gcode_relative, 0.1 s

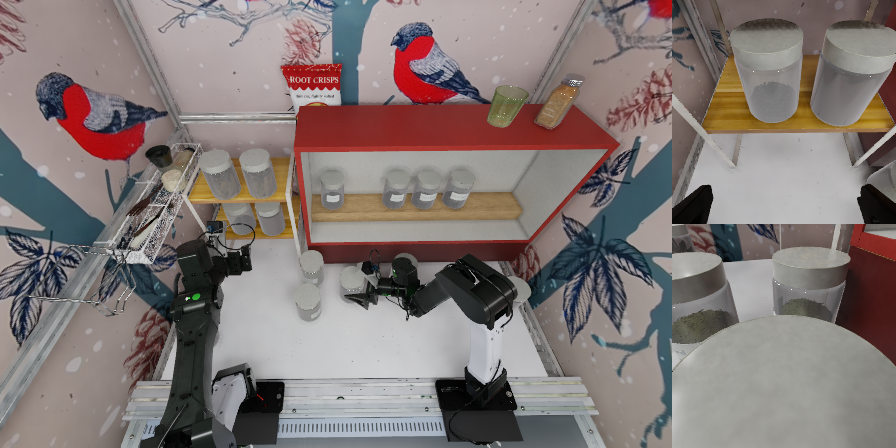R 307 13 70, 24 93 -28, 97 -26 -1, 88. L 322 354 257, 90 0 -44, 0 -100 0, 92. Camera -123 66 883, 65 0 -76, -1 -100 0

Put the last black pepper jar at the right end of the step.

T1 G91 G1 X0.0 Y0.0 Z0.0 A0.0 B0.0 C0.0 S76.4
